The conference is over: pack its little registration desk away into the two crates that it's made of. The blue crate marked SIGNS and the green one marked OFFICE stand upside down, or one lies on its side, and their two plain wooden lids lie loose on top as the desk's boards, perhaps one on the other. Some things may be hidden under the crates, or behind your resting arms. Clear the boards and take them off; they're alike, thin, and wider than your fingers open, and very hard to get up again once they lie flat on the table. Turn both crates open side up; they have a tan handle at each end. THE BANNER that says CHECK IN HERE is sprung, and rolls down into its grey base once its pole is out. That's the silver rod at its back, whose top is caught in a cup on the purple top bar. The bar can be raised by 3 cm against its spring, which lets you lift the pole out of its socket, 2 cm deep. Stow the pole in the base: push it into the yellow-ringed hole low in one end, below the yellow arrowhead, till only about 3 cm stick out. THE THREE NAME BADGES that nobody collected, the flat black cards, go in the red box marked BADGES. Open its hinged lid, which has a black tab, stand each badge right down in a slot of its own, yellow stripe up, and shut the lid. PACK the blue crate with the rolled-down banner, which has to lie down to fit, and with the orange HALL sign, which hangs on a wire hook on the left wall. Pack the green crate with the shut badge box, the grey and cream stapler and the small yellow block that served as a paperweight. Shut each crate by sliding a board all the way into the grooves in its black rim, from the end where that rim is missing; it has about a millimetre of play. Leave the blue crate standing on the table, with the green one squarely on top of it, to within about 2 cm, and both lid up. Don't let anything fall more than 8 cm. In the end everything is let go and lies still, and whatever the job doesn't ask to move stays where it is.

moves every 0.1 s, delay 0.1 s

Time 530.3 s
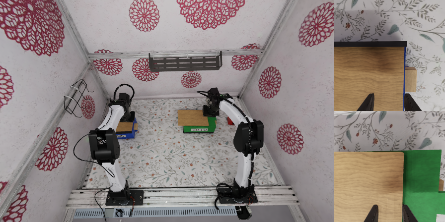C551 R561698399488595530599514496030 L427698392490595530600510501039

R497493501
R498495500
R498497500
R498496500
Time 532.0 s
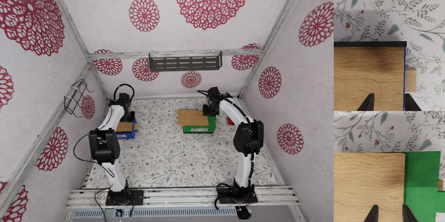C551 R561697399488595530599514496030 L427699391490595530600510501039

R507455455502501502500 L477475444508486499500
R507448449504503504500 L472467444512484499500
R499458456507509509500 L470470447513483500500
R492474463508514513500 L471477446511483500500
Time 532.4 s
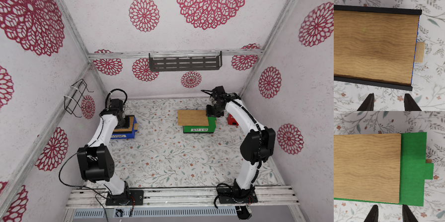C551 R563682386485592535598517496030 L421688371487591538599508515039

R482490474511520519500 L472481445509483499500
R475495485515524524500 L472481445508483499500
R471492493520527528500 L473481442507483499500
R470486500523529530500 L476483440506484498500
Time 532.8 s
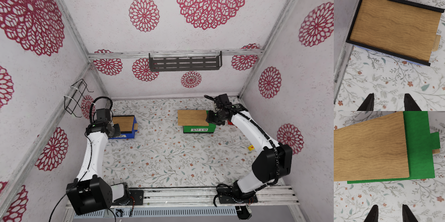C551 R556683375478587545592534481030 L412678354479586547594505534039

R470481504525531531505 L477485439506485498500
R471479506526532532505 L479486439505486497500
R474479506526533532505 L488496459502492497500
R477478505526535533500 L498505480498498496500
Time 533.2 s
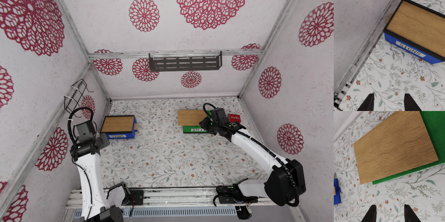C551 R545684370470570565574560470036 L402669334467579551585501553039

R480475505526536533500 L504512497496503496500
R483474505526537534500 L503514502496503496500
R486473504527538535505 L502511502497503498500
R489474502527538535505 L502509502497502498500
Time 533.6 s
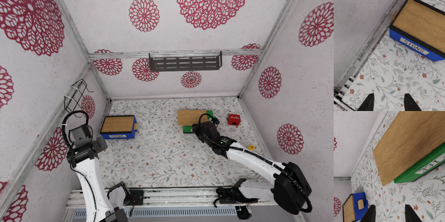C551 R533683366474549583548582467039 L403670333470581550585500552039

R491480503525537534505 L501507502498502499500
R493487504523536532500 L500507501
R495498509520532529500 L500507502
R496507512517528525500 L500507502
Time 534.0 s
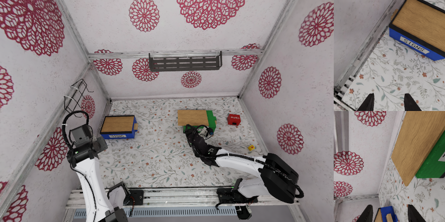C551 R524684366488527595519595475043 L403670333470581550586500552039

R495519520514522520500 L500507502
R492525526512516516500 L500507502
R487529532510511514500 L500507502
R485532534509508512500 L500506502
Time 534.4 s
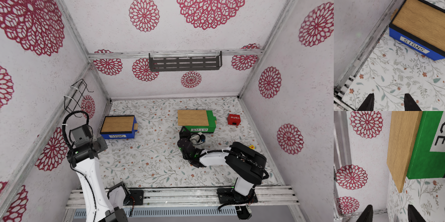C551 R518698372499521598508598480043 L403671333470581550586500552039

R492516525508506510500 L500506502
R501501515507506509500 L500505502
R507487506506505507500 L500506502
R508487504505504506500 L500505502
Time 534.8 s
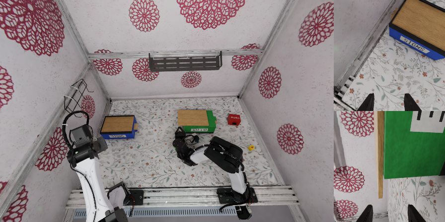C551 R514705378500517599502599483043 L403671333470581550586500552039

R509491503503504504500 L500505502
R510493503503505503500 L500505502
R510494503502505502500 L500505502
R510493503502505503500 L500505502
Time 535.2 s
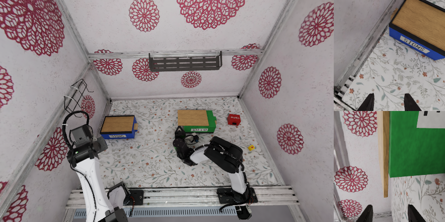C551 R514704378499516599501599484043 L403671333470582550586500551039

R510494503502505502500 L500505502
R510494502502504502500 L500503502
R510494502502504502500
R510494503502505502500
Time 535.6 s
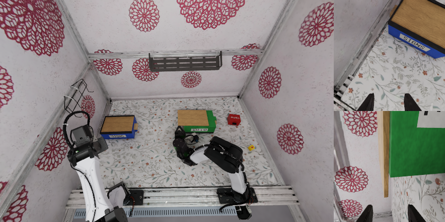C551 R514704378499516599500599484043 L404672333471583549586500551039

R510494502502505502500
R510494502502505502500
R510494502502504502500
R510494503502504502500
R510494502502504502500
R510494502502504502500
R510494502502504502500
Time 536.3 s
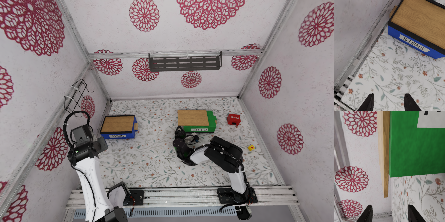C551 R514704378499516599500599484043 L403672333471582549586500551039

R510494502502504502500
R510494502502504502500
R510494502502504502500
R508496501502503502500
R505497500
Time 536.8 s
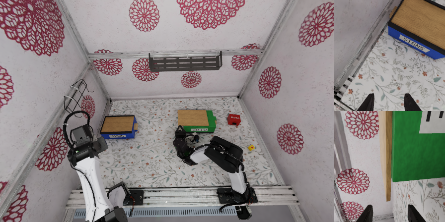C551 R515703379502515599499599486043 L403672333471582549586500551039

R504498499
R503499499
R503500499
R504500499
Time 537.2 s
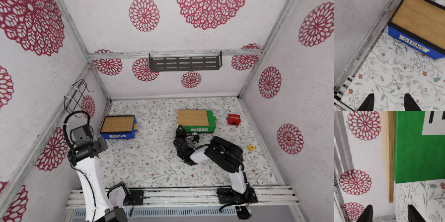C551 R515702379502514599498599486043 L403672333471582549586500551039

R503500502
R502501510503501500500
R503502520507501499500
R502504527511500498500
R502507527511499497500
R499502519510498498500
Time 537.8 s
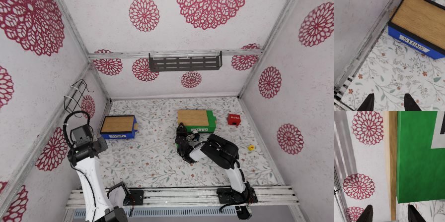C551 R518705386506507600498600494043 L403672333471582549586500551039

R495495510508497499500
R493493504505496499500
R494498502503497498500
R495503502501497498500
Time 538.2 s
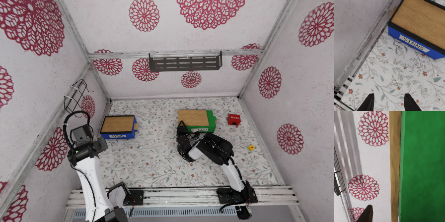C551 R518702388506500600496600500043 L403672333471582549586500551039

R495505502500497498500
R496507502499497497500
R496507501499497497500
R495508501499497497500
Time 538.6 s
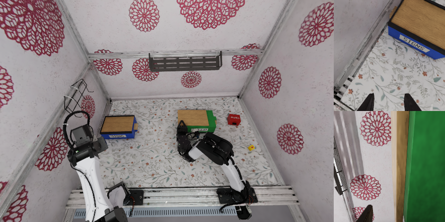C551 R518701388506499600496600501043 L403672333471582549586500551039

R495508501499498497500
R495508501499498497500
R495508501499498497500
R495508501499497497500
R495508501499497497500
R496507500499498497500
R496505500499498498500
R497505500499498498500
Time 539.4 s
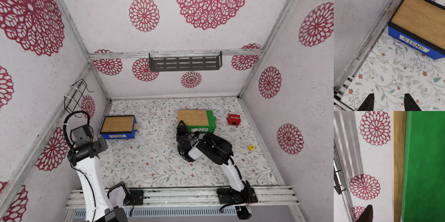C551 R518702389505499600497600501043 L403672333471582549586500551039

R497505500499498498500
R497505500499498498500
R497505501499498498500
R497505501499498498500
R497505500
R497505500
R498505500
R498505500
R498505500
R498505500
R498505500
R498505500
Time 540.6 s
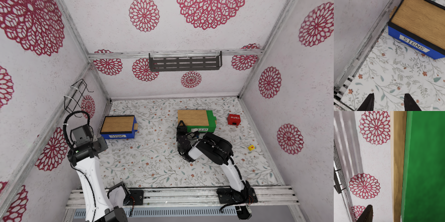C551 R518702389504499600497600501043 L403672333471582549586500551039

R498504500
R499502500
hold
hold
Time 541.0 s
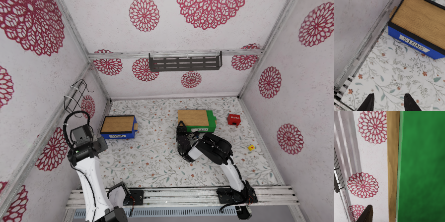C551 R517703389503500600498600500043 L403672333471582549586500551039

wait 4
R500501500500500500460
R500501500500500500460
R500501500500500500479
R500500500500500500496
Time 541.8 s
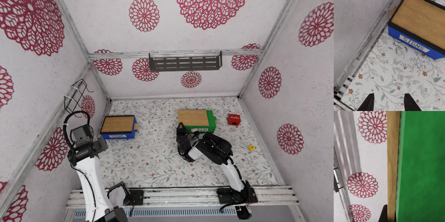C551 R517703389503500600499600500006 L403672333471582549586500551039

hold
R500500500500500501495
R500489500
R500478500
R500467500
R500456500
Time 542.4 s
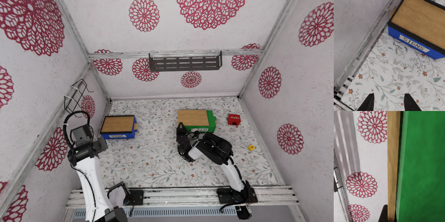C551 R517703389503502600502600498006 L403672333471582549586500551039

R489450497502496503495
R478451494502492504495
R465463492502488504495
R455474489502485503495
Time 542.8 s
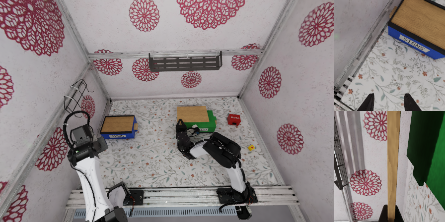C551 R514692389499502600502600498006 L403672333471582549586500551039

R452481487502484503495
R452483487502483504495
R452485488502483503495
R453489488502483503495
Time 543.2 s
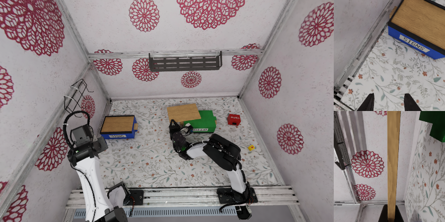C551 R499689385482502598501600499006 L403672333471582549586500551039

R451492488502483503495
R450493486501482502495
R451490487502483502495
R451488486502483503495
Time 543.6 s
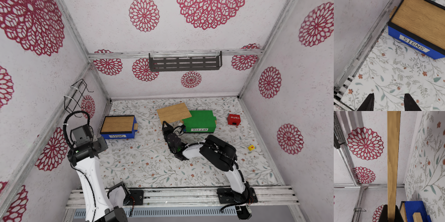C551 R485690382466503594501600498006 L403672333471582549586500551039

R450488486502483503495
R451489486502483503495
R451489485502482503495
R450488484502482503495
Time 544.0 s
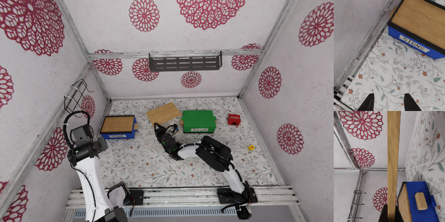C551 R471691379451503587501600498006 L403672333471582549586500551039

R452487484502482503495
R451486484502482503495
R450486483502482503495
R452486484502483503495
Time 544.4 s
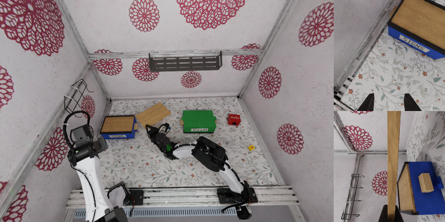C551 R457691376437503578501600497006 L403672333471582549586500551039

R451487482502482503495
R451487482502482503495
R452486482502482503495
R452487481502482503495
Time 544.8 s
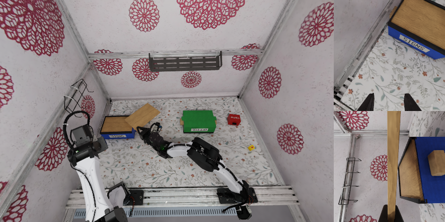C551 R442691372425503566502600497006 L403672333471582549586500551039

R455487481502483503495
R459488483503484503495
R471488486503488503495
R482494489503492503495
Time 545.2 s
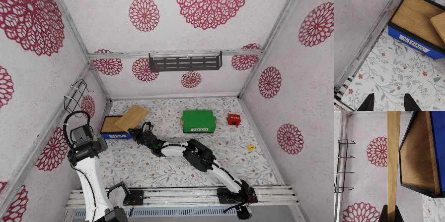C551 R430693369416504554502600496006 L403672333471582549586500551039

R489497491503495504495
R492497493503497505495
R492494494504497505495
R493487494504498507495
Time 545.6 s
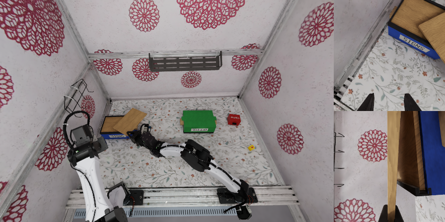C551 R429700368414509551506600494006 L403672333471582549586500551039

R492480495505498508495
R493482495505498508495
R493484494505498508495
R493486494504498507495
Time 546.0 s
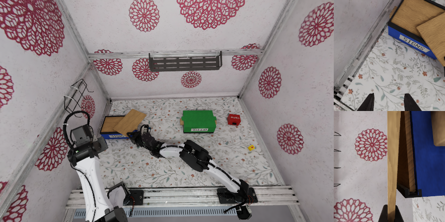C551 R428701368414506551505600496006 L403672333471582549586500551039

R493485494504498506495
R494485494503498506495
R495484494503498506495
R495484493503498506495
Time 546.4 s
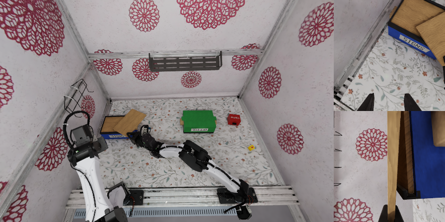C551 R428702368414505551504600496006 L403672333471582549586500551039

R495484494503498505495
R495484493503498505495
R495484493503498505495
R495484494503498505495
R495484494503498505495
R495484493503498505495
R495484494503498505495
R495484494503498505495
R495484493503498505495
R495484494503498505495
R495484494503498505495
R495484493503498505495
R495484493503498505495
R495484493503498505495
R495484494503498505495
R495484494503498505495
R495484495503499505495
R496484496503499505495
R496484497503499505495
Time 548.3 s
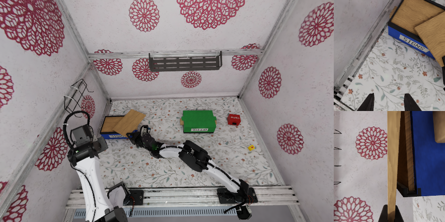C551 R427702367413505550504600496006 L403672333471582549586500551039

R497484497503500505495
R497484497503500505495
R497485497503500505495
R497490497503499505495
R496501498503498505495
R496506498503498505495
R497504498502498504495
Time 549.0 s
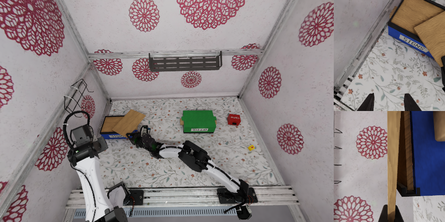C551 R427703367413502549501600498006 L403672333471582549586500551039

R498502498501499503495
R498500497
R498500497
R498500497
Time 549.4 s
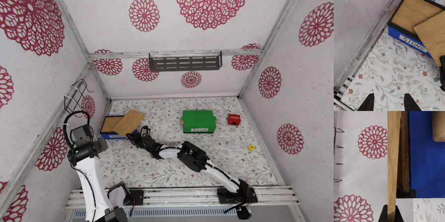C551 R427703367413501549500600499006 L403672333471582549586500551039

R498500498
R499500498
R498500498
R498499498
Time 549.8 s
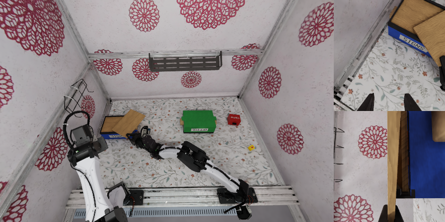C551 R427703367413500549500600499006 L403672333471582549586500551039

R499500498
R499499498
R499499498
R498500497
R498499497
R498500498
R499499498
R499499498
R498499498
R499500498
R498499497
R499499498
R499499498
R498499497
R499500498
R499499498
R498500497
R499499498500499501525
R498499498500499501525
R499499498500499501519
hold
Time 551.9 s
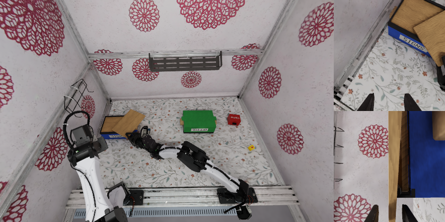C551 R426703367412500548500600499030 L403672333471582549586500551039

hold
hold
R508500495
R516500491
R525501486
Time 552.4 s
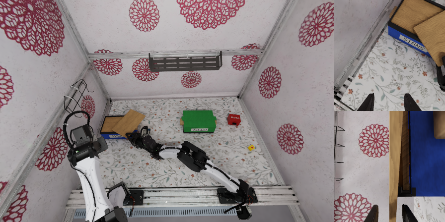C551 R428707366412501548500600499030 L403672333471582549586500551039

R528488484
R534485485499501498500
R539485486498502495500
R536484489498502495500
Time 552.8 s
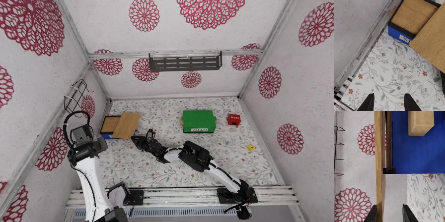C551 R438707361412503548502600498031 L403672333471582549586500551039

R538481494499503493500 L513503507501501495500
R540479497499504492500 L526505515502503490500
R545477497500505490500 L537508521502504485500
R535475501501504493500 L529507516502501487500
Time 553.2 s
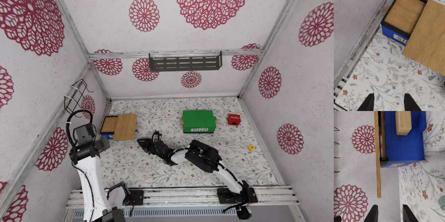C551 R449706356414513549512599494031 L410673337479583551589495546039

R536478502501505493500 L529507516502500486500
R540485501500505491500 L531506518503500486500
R549490499498506487500 L538508523503502484500
R539487502499505490500 L529506520503500487500
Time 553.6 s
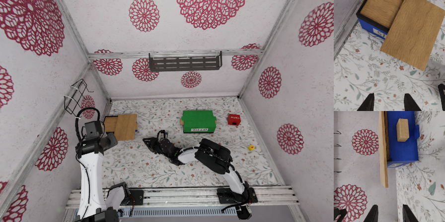C551 R460702355416521550520598493031 L420676342492585552589483543039

R539484502500505491500 L529505520503500486500
R543488500499506489500 L531504522504500485500
R551494498498506486500 L538506526504502483500
R541492500499506489500 L530505521504501486500
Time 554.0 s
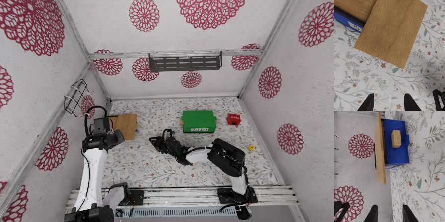C551 R471698353420529552528596491031 L430678348504585553587471540039

R542491501500506489500 L530504522504501486500
R546496499499506487500 L533502524505501485500
R554498497498507485500 L539504528505502484500
R544496499499506488500 L531503523504501487500
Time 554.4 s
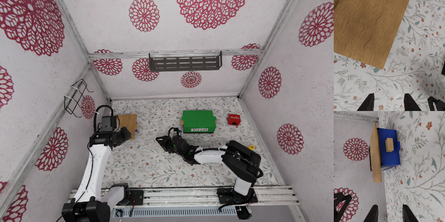C551 R482695353424536554536592489031 L440681353517583554583459537039

R544496498499506488500 L531502523504501486500
R547501497498506486500 L533501525505501485500
R556502495497507484500 L539503527505503483500
R546499497498506487500 L531502522504502486500
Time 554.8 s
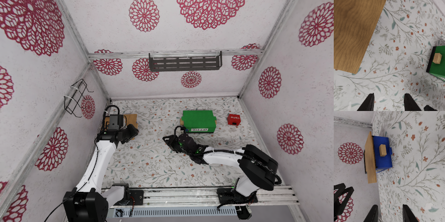C551 R493692351429544556544589486031 L450683359529579554578448534039

R547500496498506487500 L532500523505502485500
R549504495497506485500 L535499525505502485500
R557505494497506483500 L541501528505504483500
R547503495498505486500 L533501523504503486500
